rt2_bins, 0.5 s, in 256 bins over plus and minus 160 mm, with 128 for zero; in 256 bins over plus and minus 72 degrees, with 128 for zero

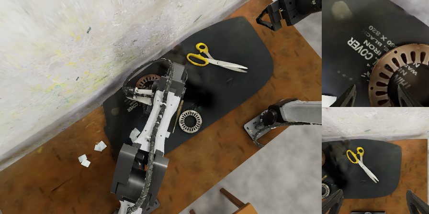R 279 -353 296, 45 0 -89, 0 -100 0, 93. L 305 45 25, 29 30 -91, 71 -71 -1, 63. Camera 153 88 764, 15 -10 -98, -54 -84 0

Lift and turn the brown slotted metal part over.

0 128 128 128 128 128 128 0 128 128 128 128 128 128 85
